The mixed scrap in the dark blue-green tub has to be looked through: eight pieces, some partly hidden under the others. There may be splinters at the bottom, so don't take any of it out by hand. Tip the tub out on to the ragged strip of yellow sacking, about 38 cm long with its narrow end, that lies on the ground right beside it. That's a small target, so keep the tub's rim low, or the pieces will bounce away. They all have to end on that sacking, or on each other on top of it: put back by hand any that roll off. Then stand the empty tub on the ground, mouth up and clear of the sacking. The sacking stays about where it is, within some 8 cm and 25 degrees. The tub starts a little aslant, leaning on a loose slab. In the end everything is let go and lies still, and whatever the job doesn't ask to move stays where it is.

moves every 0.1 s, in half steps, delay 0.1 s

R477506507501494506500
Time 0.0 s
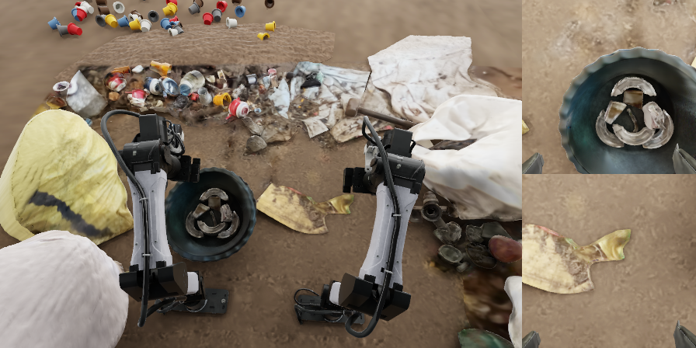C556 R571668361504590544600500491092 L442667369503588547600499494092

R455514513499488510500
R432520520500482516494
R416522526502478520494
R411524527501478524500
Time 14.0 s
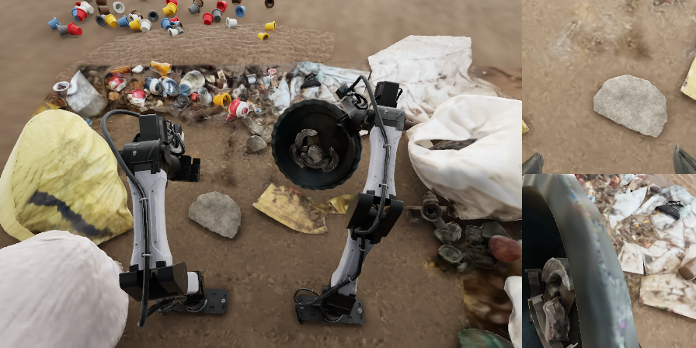C556 R564666423464564568578480559021 L442667369503588546600499494092

R504520504494504501490
R504520504
R502518504
R502518504
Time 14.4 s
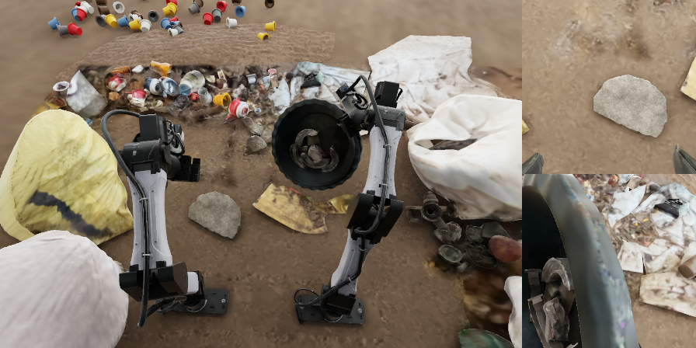C556 R564666423465564568579481558021 L442667369503588546600499494092

R502518504
R500516502
R500516502
R500512504
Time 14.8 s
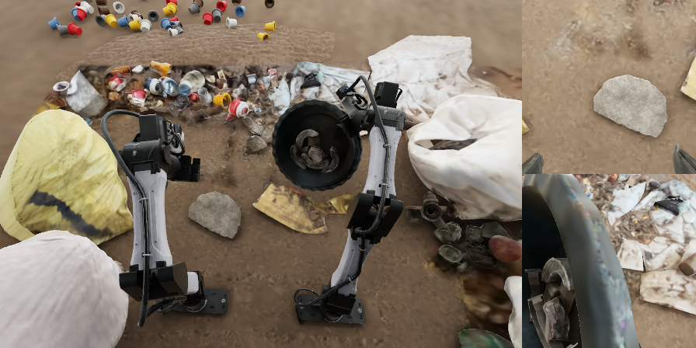C556 R564668423466565568579482558021 L442667369503588546600499494092

R500506504
R500502504
R500504504
R490502499505496495490
R479502494509492491490
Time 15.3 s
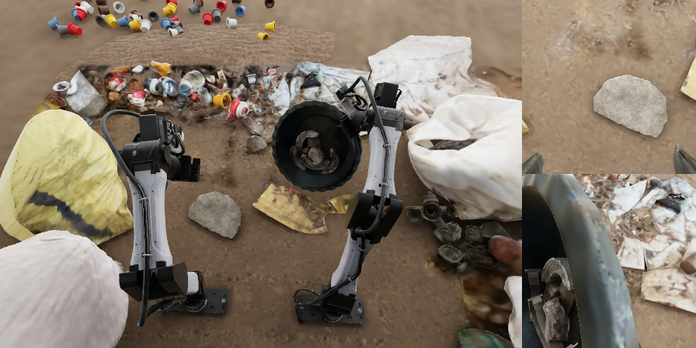C556 R565668424466565568579482558021 L442667369503588546600499494092

R465502476512486482490
R446482456519478474490
R435454445529472470490
R435438443536470467490
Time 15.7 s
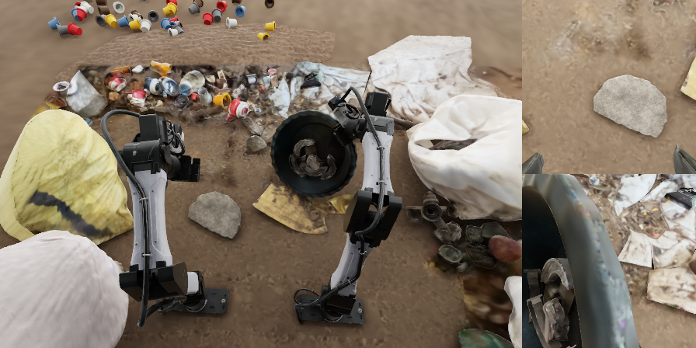C556 R561678423466567566575477562021 L442667369503588546600499494092

R447438440537474471490
R459450440535480474490
R469460443529486476490
R476462447528490479490
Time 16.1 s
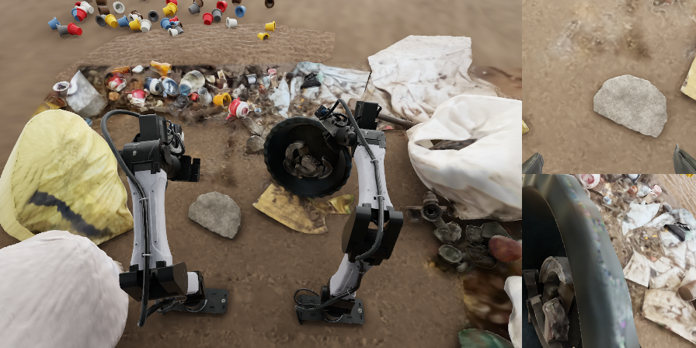C556 R552674416464560571563460566021 L442667369503588546600499494092

R480460450526496479490
R482462450526498479490
R484466452526500479490
R486468453526502479490
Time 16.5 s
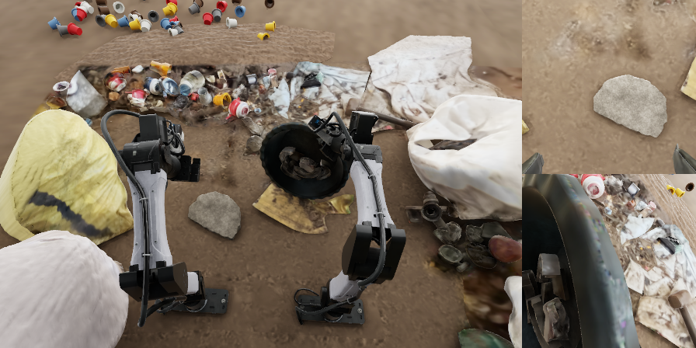C556 R547672408464554576559450564021 L442667369503588546600499494092

R488470453524502479490
R491474455524504479490
R491476455524504479490
R493476455526506479490
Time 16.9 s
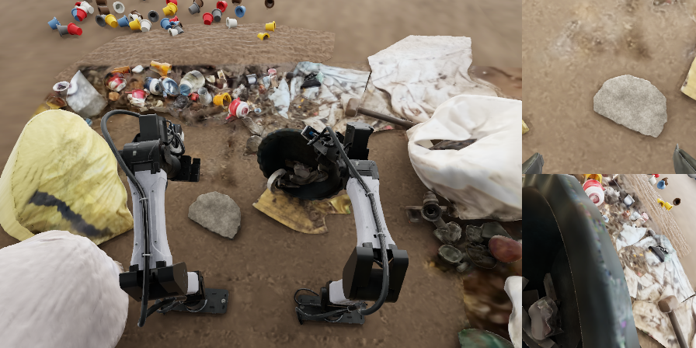C556 R543670401465548580555441559021 L442667369503588546600499494092

R490478447528508479490
R487480439529508476490
R488488431531512474490
R488496429531514472490
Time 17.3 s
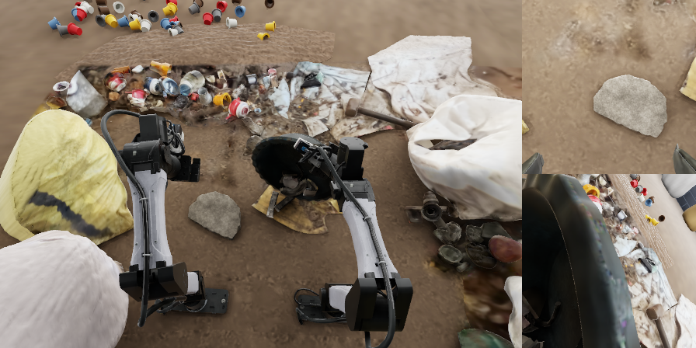C556 R537668391465538585551431552021 L442667369503588546600499494092

R495502442525514475490
R497508444525516477490
R495514442527518477490
R500516448525518477490
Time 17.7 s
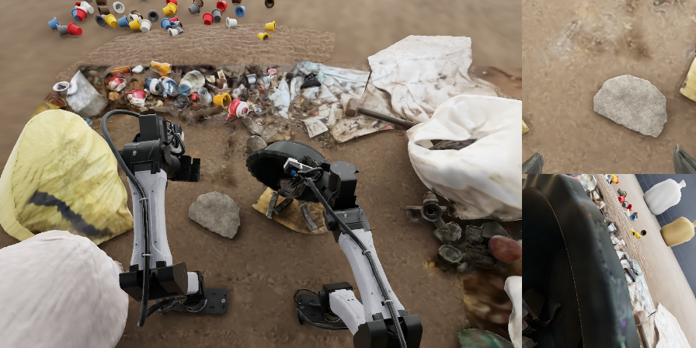C556 R531667379466527590545421541021 L442667369503588546600499494092

R500518446525518477490
R500524446527520477490
R503524455523520477490
R515500476518522480490
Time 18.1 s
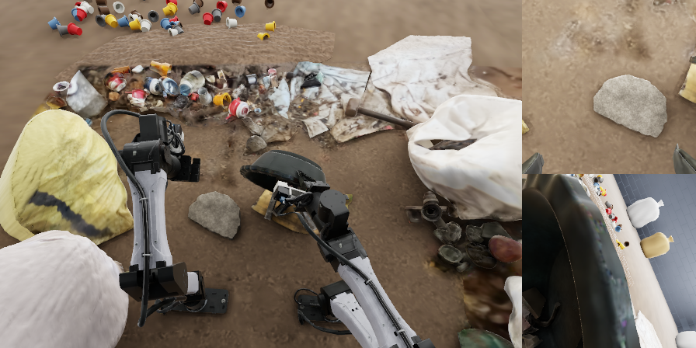C556 R525669368465515593539413529021 L442667369503588546600499494092

R526476495516524482490
R533458508514526484490
R536440514514524484490
R539422520512524486490
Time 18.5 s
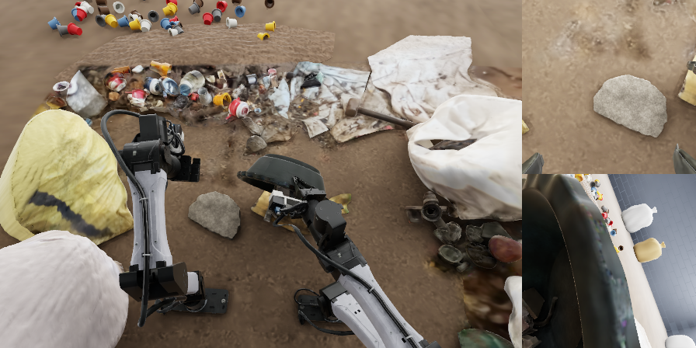C556 R523670365465513593536410526021 L442667369503588546600499494092

R539406526515522488490
R537418522517522490490
R534444518515520488490
R532474516509520487490
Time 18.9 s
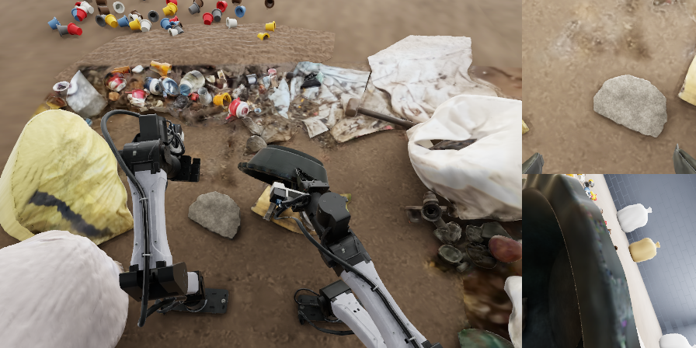C556 R524660366466510594536410523021 L442667369503588546600499494092

R532484516507520487490
R532486518507522487490
R534486518507522487490
R532486516505522487490
